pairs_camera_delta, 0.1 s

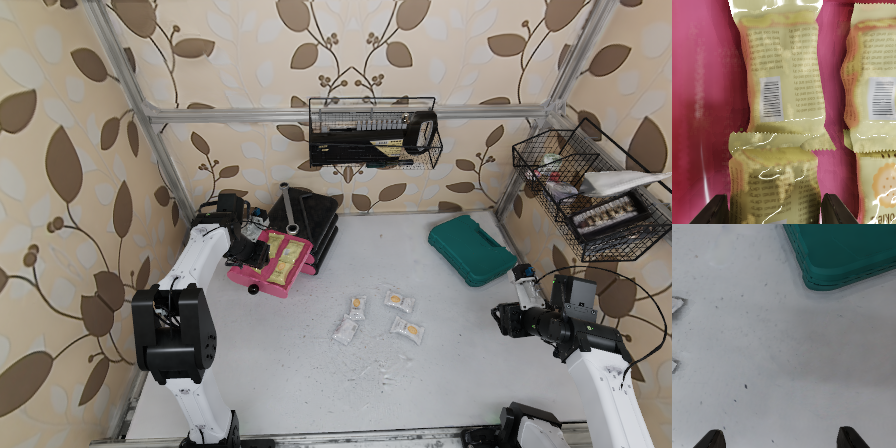R 403 205 758, -8 7 99, 99 -9 8, 55. L -214 95 883, 18 37 91, 94 21 -27, 47. Camera 870, 0 -69 -72

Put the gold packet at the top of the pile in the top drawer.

R: rotation rx=+0.0 ry=-0.1 rz=+0.0 grip=+1 | L: position x=+0 y=+2 z=-8 rotation rx=-2.7 ry=-0.1 rz=+0.2 grip=+9
